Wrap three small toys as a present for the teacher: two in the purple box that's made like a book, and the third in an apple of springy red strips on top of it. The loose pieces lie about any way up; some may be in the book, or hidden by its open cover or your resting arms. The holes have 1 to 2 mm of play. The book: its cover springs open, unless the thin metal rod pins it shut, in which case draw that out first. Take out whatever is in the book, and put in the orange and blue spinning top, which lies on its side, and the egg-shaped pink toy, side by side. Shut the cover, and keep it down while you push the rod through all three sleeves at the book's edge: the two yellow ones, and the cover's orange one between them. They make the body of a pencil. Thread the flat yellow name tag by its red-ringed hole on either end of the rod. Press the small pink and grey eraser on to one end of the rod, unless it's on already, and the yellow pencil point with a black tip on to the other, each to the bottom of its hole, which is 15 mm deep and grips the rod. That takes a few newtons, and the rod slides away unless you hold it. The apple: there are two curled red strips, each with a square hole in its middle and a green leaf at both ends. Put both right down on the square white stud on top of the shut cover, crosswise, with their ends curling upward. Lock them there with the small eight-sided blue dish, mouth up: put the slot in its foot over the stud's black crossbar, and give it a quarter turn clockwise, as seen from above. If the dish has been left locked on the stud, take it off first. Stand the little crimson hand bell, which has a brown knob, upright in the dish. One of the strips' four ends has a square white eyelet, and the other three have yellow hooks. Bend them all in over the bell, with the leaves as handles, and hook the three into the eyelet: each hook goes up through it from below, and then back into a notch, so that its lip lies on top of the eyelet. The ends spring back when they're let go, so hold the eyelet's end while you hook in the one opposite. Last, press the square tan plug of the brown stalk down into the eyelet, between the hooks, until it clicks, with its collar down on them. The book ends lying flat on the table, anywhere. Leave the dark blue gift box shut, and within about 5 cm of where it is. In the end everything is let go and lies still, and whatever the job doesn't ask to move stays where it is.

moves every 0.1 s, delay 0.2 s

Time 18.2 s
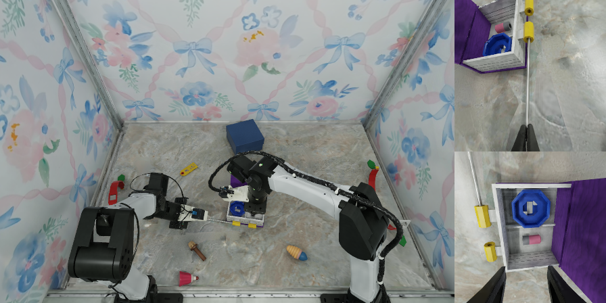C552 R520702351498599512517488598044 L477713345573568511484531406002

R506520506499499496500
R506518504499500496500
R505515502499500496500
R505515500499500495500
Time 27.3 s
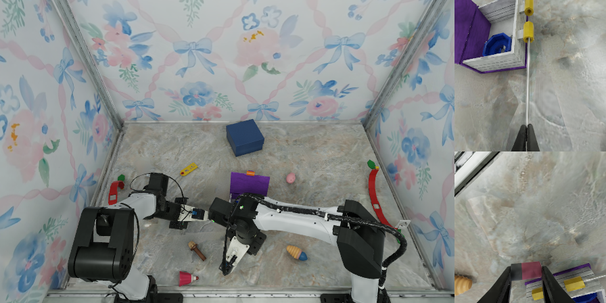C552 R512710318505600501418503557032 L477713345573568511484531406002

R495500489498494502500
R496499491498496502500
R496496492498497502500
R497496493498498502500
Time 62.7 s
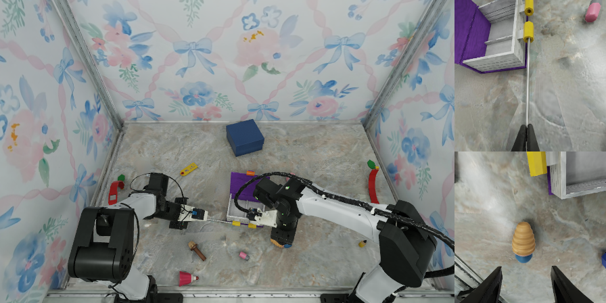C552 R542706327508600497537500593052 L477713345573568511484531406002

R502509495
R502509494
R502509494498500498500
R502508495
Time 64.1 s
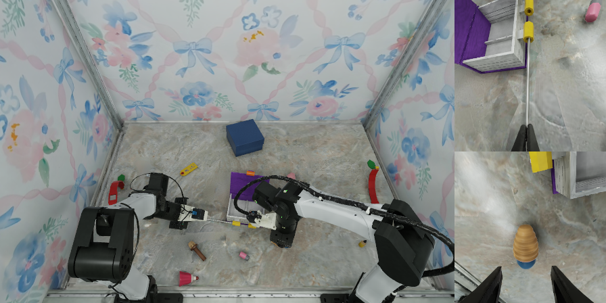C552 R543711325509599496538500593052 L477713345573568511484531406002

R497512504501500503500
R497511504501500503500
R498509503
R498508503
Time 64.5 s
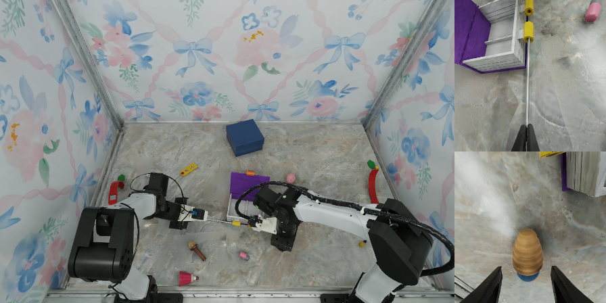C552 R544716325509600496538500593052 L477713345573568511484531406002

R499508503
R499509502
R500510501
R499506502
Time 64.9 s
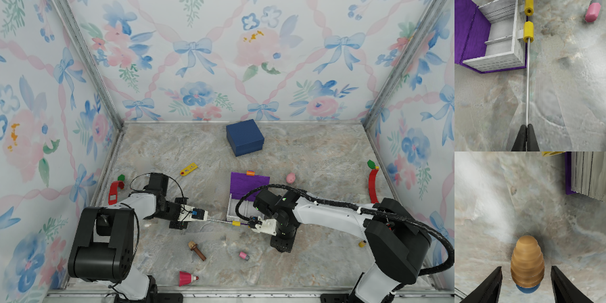C552 R544718325509600497538500593052 L477713345573568511484531406002

R499503502
R498501503
R499500502
hold
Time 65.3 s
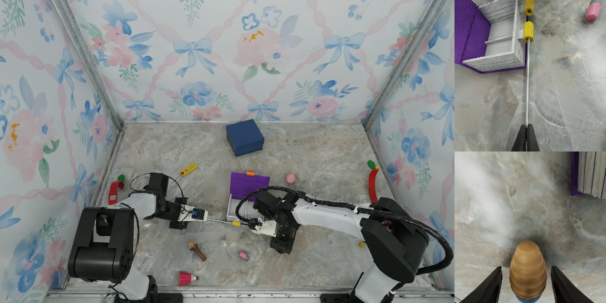C552 R544720325508600497538500593052 L477713345573568511484531406002

hold
R499500501499499501474
R499500501499499501474
R500500501500500501486
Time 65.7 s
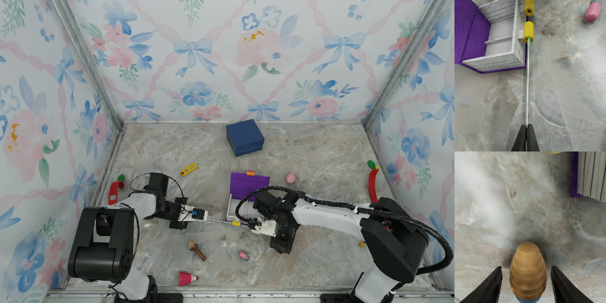C552 R543720325508600497537500593041 L477713345573568511484531406002

R500500501500500501492
R500500501500500500492
R500500501500500500492
hold
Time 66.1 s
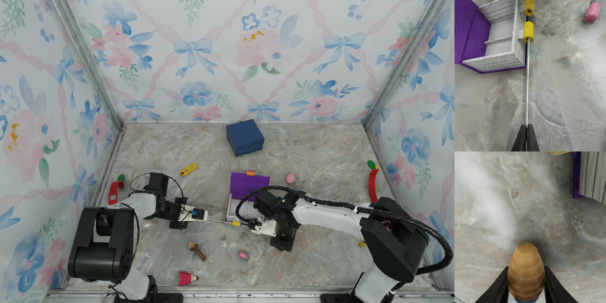C552 R543720325507600496537501593034 L477713345573568511484531406002

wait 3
R500493501
R500486500
R500479501
R499473501
R497468501501497501490
R496464501501493501490
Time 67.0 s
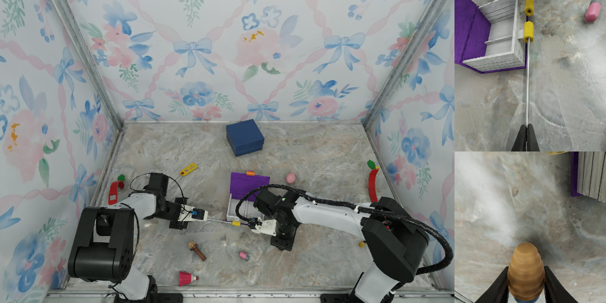C552 R543718325508600495537502593034 L477713345573568511484531406002

R493463504501486501490
R491465506501480500490
R491469507501476500490
R492474507501473498490
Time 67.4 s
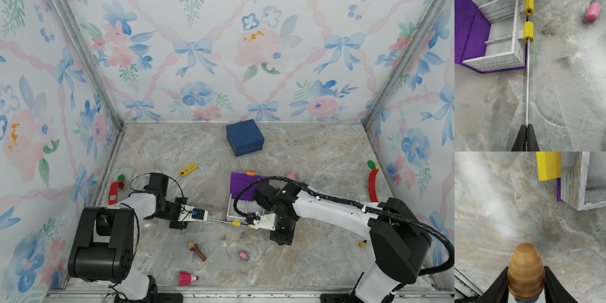C552 R540709328506600496529502596034 L477713345573568511484531406002

R493480507500471497490
R492483507500470496490
R491484507500470497490
R490484507501470497490
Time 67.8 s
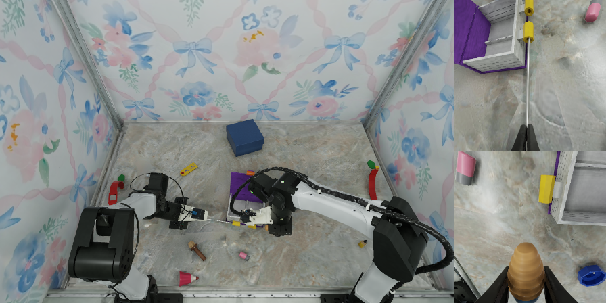C552 R537703331506600499505501600034 L477713345573568511484531406002

R490485507501470497490
R490486508501470497490
R490487508501470497490
R490487508501470497490
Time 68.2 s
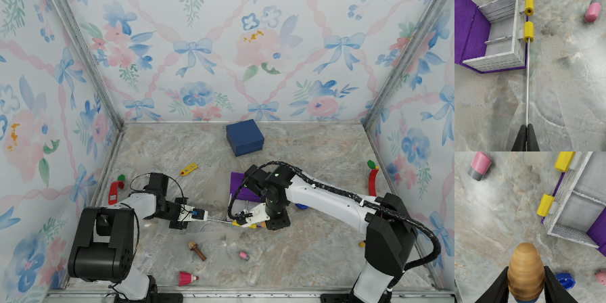C552 R533699335507600501478501597034 L477713345573568511484531406002

R489489508501470498490
R489490508501470498490
R489491508501470497490
R489492508501470497490
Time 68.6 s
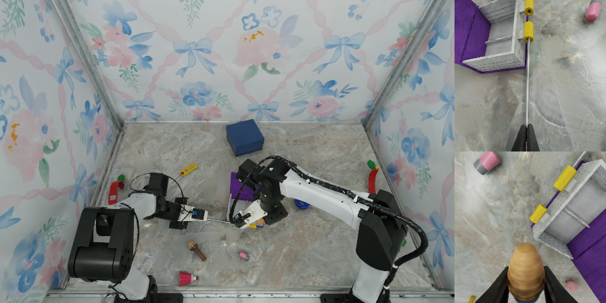C552 R529697339506600503453500588034 L477713345573568511484531406002

R488493508501470497490
R489494507501469498490
R489496507502469498490
R488497508502470498490
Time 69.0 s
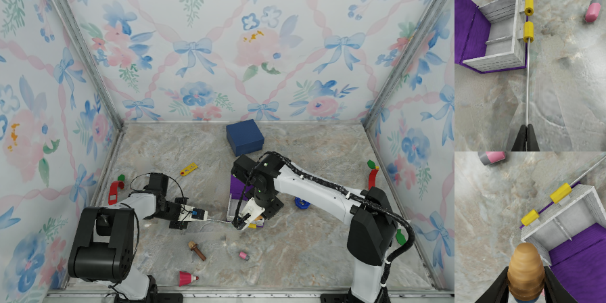C552 R525697342506600505431500572034 L477713345573568511484531406002

R489504515502473498490
R489509520502477499490
R493510518502483499490
R495508517503489499490
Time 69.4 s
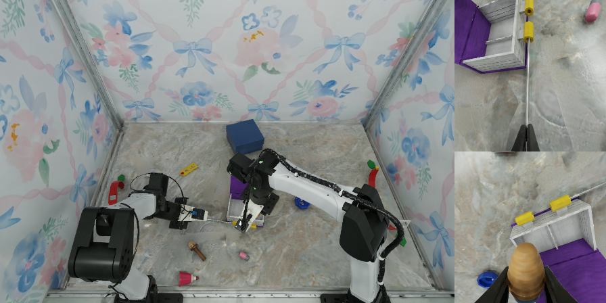C552 R522699345506600506414502552034 L477713345573568511484531406002

R497505517503494500490
R498503516503496501490
R499503514503498500490
R499502512503498500490
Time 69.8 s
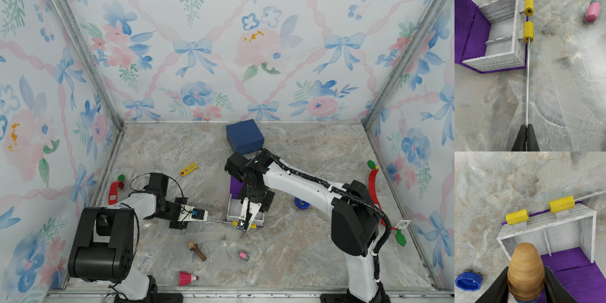C552 R521703349506600506410502544034 L477713345573568511484531406002

R498502511
R498502511
R499502511
R499500510
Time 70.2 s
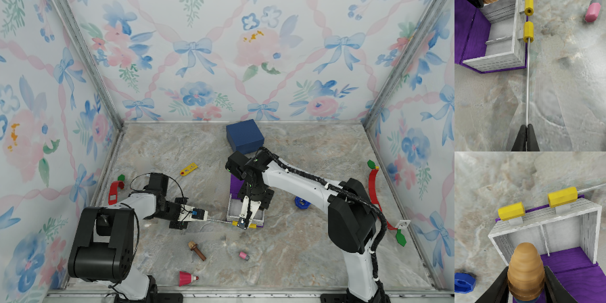C552 R521706352505600507410502543034 L477713345573568511484531406002

R498498507
R498496506
R499495504
R499495504
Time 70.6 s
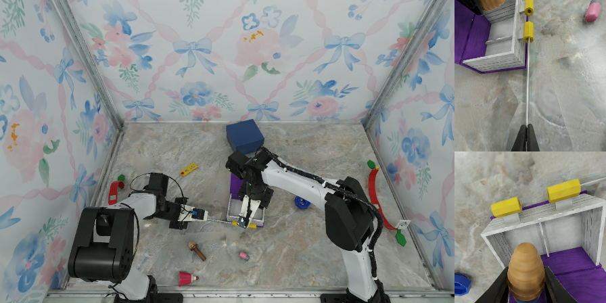C552 R521707353505600507410502543034 L477713345573568511484531406002

R499495504
R500495503
R500495503
R501497501
R501498500
hold
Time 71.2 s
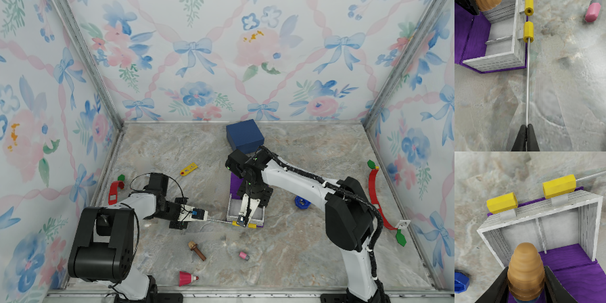C552 R521706355505599509410501543034 L477713345573568511484531406002

R501500498
R501500498
hold
hold
hold
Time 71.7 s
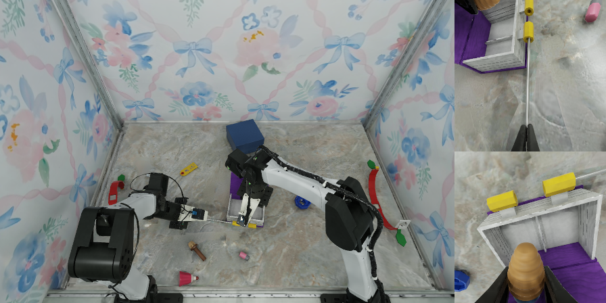C552 R521706355505599509410501543034 L477713345573568511484531406002

R499510499501500500490
R499518499502500499490
R499521500
R499522501503500499490
R497520502503500500490
R497521501
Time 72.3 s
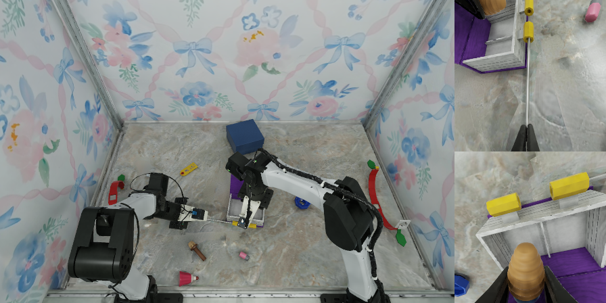C552 R522710355507599510410502543034 L477713345573568511484531406002

R497518500
R496514500
R497514498
R497515498501500500490
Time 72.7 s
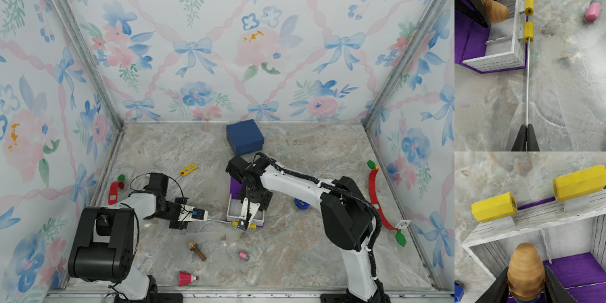C552 R522713355507599511410501543034 L477713345573568511484531406002

R498517497
R498517497
R497514498
R498510498
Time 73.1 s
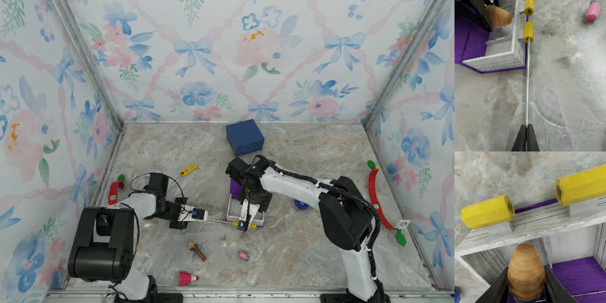C552 R522716355506599512410501543034 L477713345573568511484531406002

R498508497
R499508497
R499508496
R499508496
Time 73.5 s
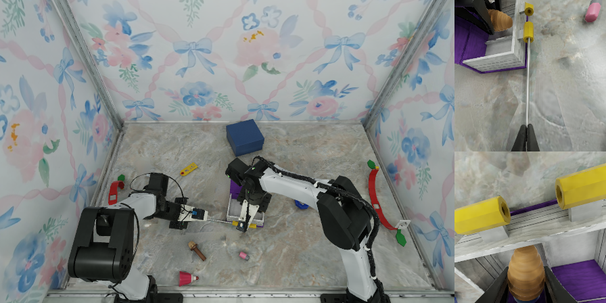C552 R522716356506599513410500543034 L477713345573568511484531406002

R499506497
R499504498
hold
hold
